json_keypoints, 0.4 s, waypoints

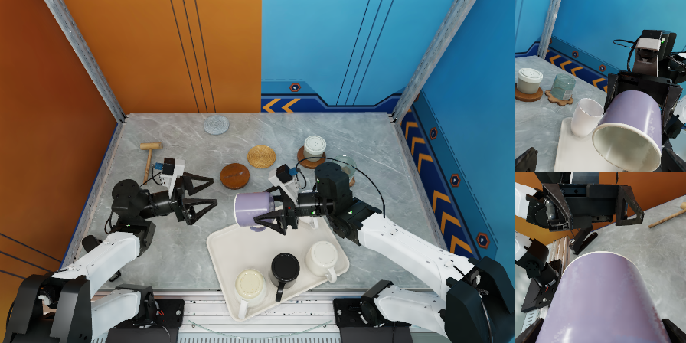R 215 -9 221, 8 96 -27, 93 -16 -32, 84. L 249 121 240, 26 -97 2, -88 -23 41, 91. Camera -90 1 847, 55 0 -84, 0 -100 0
{"right": {"points": [205.7, -124.2, 253.6, 166.4, -0.5, 237.8, 263.1, -17.3, 204.9]}, "left": {"points": [218.6, 237.4, 237.3, 200.1, 108.8, 262.7, 298.7, 133.9, 217.2]}}

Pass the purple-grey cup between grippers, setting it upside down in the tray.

{"right": {"points": [200.3, -110.9, 278.3, 184.6, -7.4, 212.0, 238.5, -30.9, 191.7]}, "left": {"points": [222.4, 238.8, 229.7, 209.3, 109.9, 258.1, 302.6, 137.3, 200.5]}}
